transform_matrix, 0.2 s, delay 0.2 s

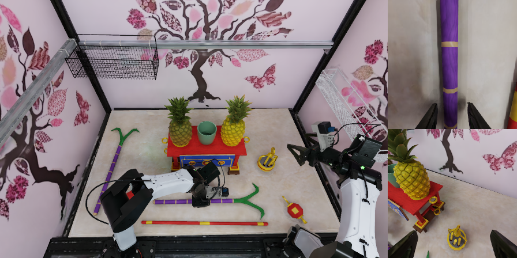R 295 -324 300, 80 49 -34, 52 -85 0, 91. L 182 13 24, -1 -24 -97, -100 0 1, 38. Camera -118 65 880, 63 -1 -77, -1 -100 0
right matrix: 0.291 0.519 0.804 0.295 0.173 -0.855 0.489 -0.324 0.941 -0.003 -0.339 0.300; gripper: 0.091
left matrix: 0.005 -1.000 -0.010 0.182 -0.970 -0.003 -0.242 0.013 0.242 0.011 -0.970 0.024; gripper: 0.038

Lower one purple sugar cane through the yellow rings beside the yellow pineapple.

right gripper: 0.092
left matrix: 0.013 -1.000 -0.006 0.183 -0.968 -0.011 -0.252 0.008 0.252 0.009 -0.968 0.015
